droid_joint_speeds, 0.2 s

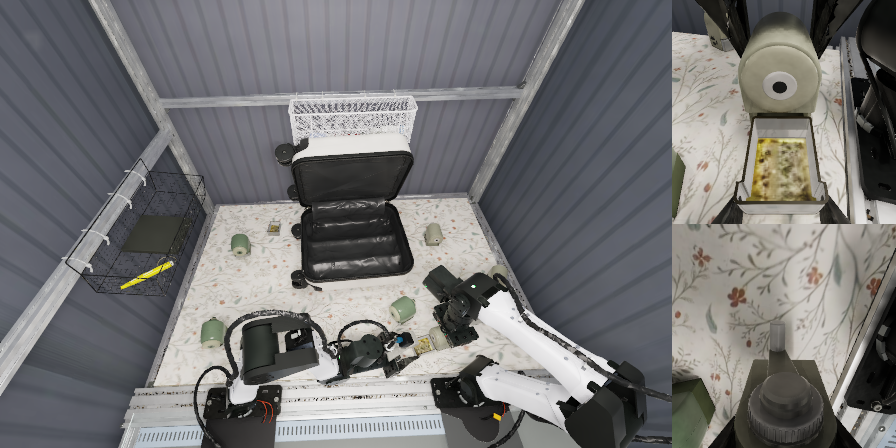R joints 30 61 48 -80 6 106, 124 -253 108, 1 -11 -99, -97 -24 1, 48. L joints -79 113 37 58 -1 -1, 99 -155 61, 21 -93 -31, -97 -23 1, 46. Camera -124 49 873, 65 -1 -76, -4 -100 -2

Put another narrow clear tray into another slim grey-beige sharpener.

[0.00, 0.00, 0.00, 0.00, 0.00, 0.00, 0.60, 0.00, -0.09, 0.04, -0.12, 0.00, 0.00, 0.62]
